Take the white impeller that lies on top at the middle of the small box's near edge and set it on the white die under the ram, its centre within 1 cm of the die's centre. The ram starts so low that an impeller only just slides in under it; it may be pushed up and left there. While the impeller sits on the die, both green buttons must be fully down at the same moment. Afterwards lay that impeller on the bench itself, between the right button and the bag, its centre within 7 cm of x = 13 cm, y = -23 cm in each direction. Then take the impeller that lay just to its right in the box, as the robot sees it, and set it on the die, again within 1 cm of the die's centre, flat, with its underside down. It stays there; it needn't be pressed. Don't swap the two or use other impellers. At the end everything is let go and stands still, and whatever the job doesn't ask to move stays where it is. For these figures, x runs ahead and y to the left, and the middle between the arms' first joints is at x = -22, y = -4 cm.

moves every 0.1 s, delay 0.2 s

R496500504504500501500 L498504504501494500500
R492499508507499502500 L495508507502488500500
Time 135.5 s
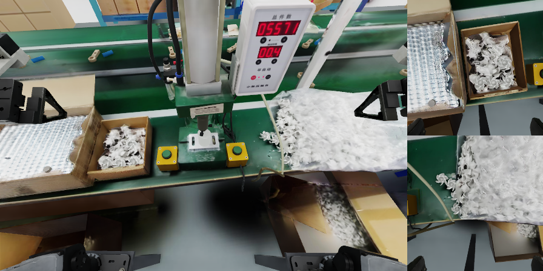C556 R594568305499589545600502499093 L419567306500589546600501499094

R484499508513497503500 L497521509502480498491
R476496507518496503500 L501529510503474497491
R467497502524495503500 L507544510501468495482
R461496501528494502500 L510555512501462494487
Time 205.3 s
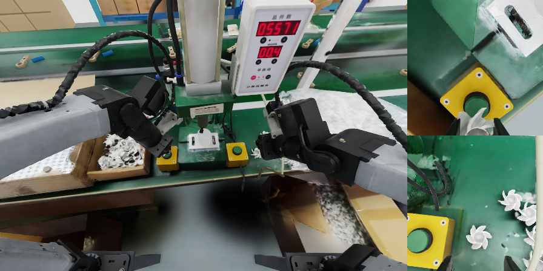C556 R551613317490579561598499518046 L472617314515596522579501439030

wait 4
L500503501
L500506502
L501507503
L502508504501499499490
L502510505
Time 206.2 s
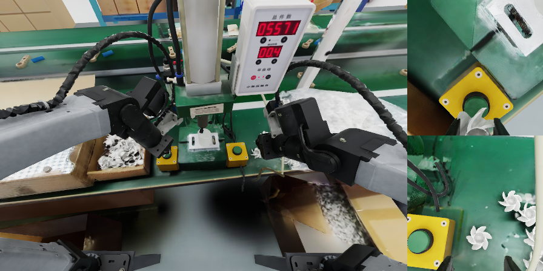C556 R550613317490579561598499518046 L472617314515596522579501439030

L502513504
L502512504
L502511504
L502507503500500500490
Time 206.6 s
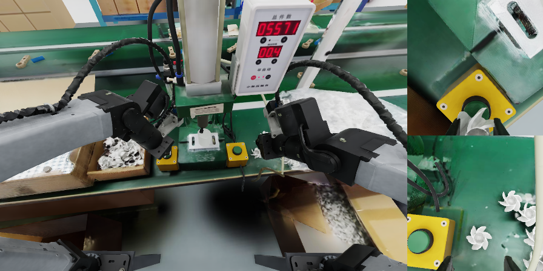C556 R550613317490579561598499518046 L473620314515596522579501439030

L501505503
L501502502
L501501502
hold
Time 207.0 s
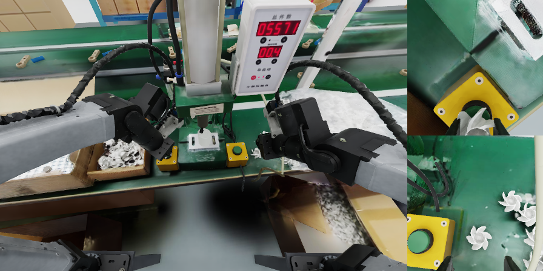C556 R550613317490579561598499518046 L473621314515596522579501439030

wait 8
L500498501
L500498501
L500498501
L500498501
L500498501500500500509
L500498501
L500498501
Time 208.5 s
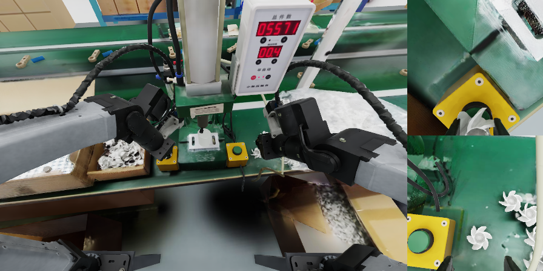C556 R550613317489579561598499518046 L473622314515596522579501439030

hold
hold
hold
L500500500500500500540
L500500500500500500540
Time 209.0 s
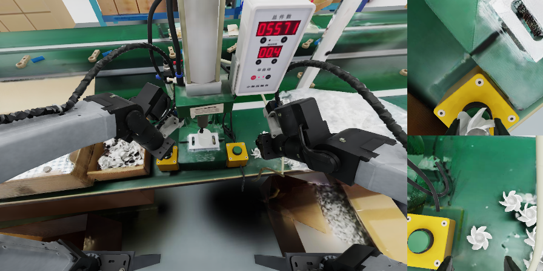C556 R550613317489579561598499518046 L473621314515596522579501439030

L500500500500500500528
L500500500500500500506
hold
hold
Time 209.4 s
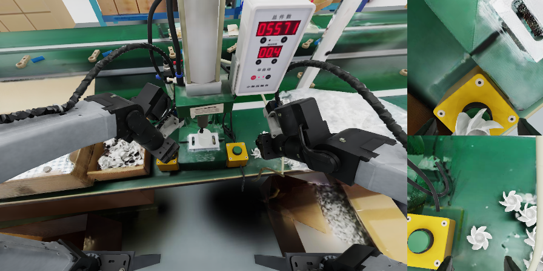C556 R550613317489579561598499518046 L473622314515596522579501439073

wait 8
L501498506505495498500
L502496512510491496500
L503493516518485492500
L502489515524481488500
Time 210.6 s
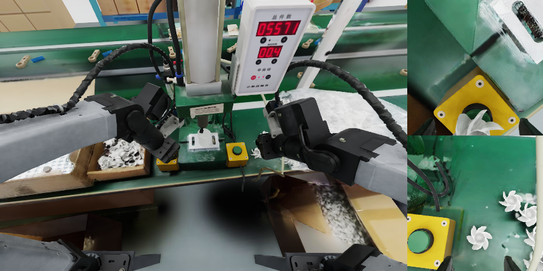C556 R550613317489579561598499518046 L473622315515596523580501440074

L500480514532475483500
L499472516539471479500
L497470515543468478500
L496469514545467477500
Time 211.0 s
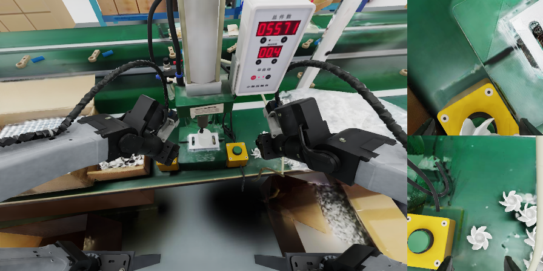C556 R550613317489579561598499518046 L473622316517588544589505455074

L495470512544469479500
L493471511544470481500
L492471510542473485500
L492472508540476488500
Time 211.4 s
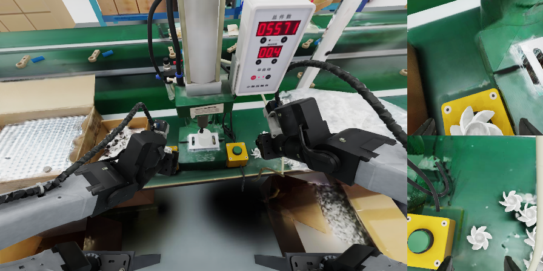C556 R550613317489579561598499518046 L472621315513564576598505480074

L491479505534478491500
L490482502530480492500
L490485501525484493500
L490489499520487495500
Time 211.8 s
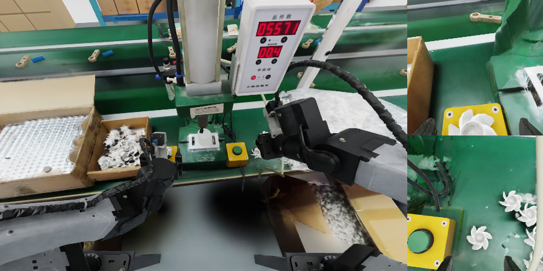C556 R550613317489579561598499518046 L473620316500536593600504498074

L492491499515491497500
L495494498511493498500
L496496498506496499500
L497499498502498500500
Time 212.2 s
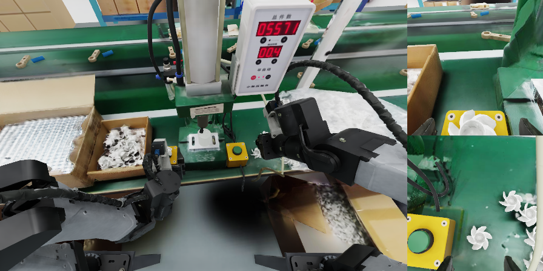C556 R550613317489579561598499518046 L473621316491521597600502508074

L496498498
L497498498
L497498498
L497498498
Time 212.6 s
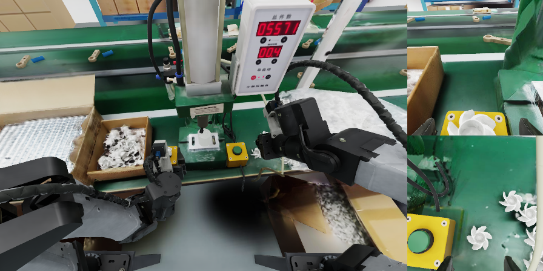C556 R550613317489579561598499518046 L473621316490518598599502510074

L497498498
L497498498
L497498498
L497499498
L497499499
L498499499
L498499499
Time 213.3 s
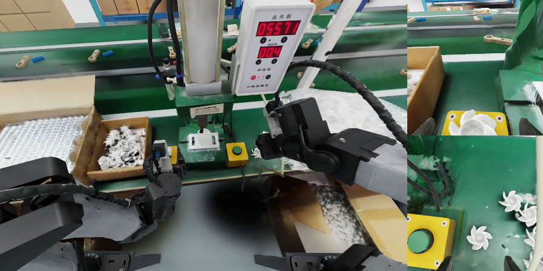C556 R550613317489579561598499518046 L472621316489518598599502510074

L498499499
L498499499
L498499499
L498499499
L498499499
L498499499
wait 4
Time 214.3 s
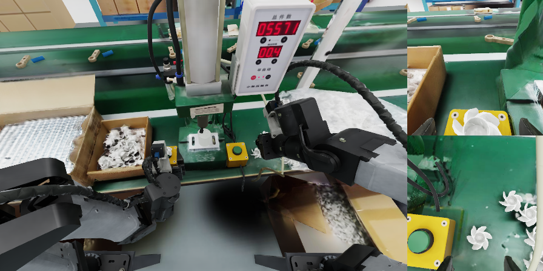C556 R550613317489579561598499518046 L472621315489518598599503511074

hold
L500499500501500499460
L500499500501500499460
L500499500500500500460
L500500500500500500465
L500501500500500500470
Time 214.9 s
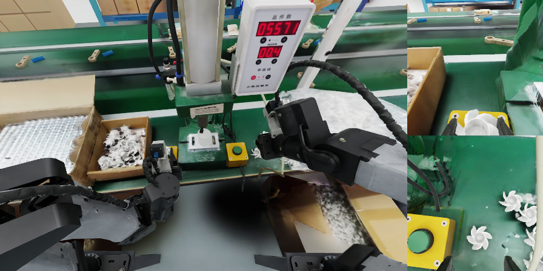C556 R550613317489579561598499518046 L472620315489517598599502511033

L500502500499500501470
L500502500499500501470
L500502500
L500502500
L500503500
L500503500
L500502500499499502490
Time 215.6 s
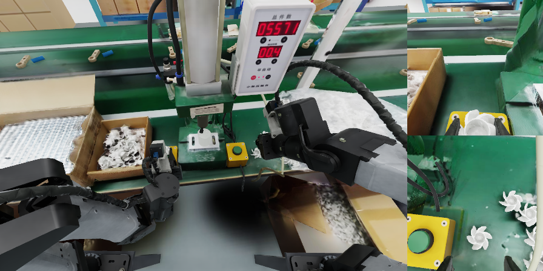C556 R550613317489579561598499518046 L472620316489517598599501511031

L500502500
L500498499497498503490
L501493497497498504490
L510483495497499504490
L519478494498500503490
